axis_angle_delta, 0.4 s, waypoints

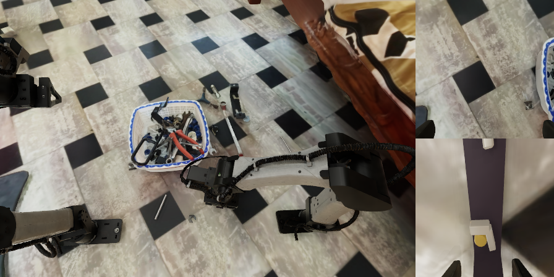R 76 -67 23, -1 0 -100, -22 -98 1, 43. L 278 398 315, 48 1 -88, 2 -100 0, 94. Camera -80 1 715, 50 -5 -87, -5 -100 3

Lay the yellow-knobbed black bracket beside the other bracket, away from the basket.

right position: 0.0 0.0 1.5; rotation: 0.61 -0.27 -0.75 0.4; gripper: 0.0
left position: 0.0 0.0 0.0
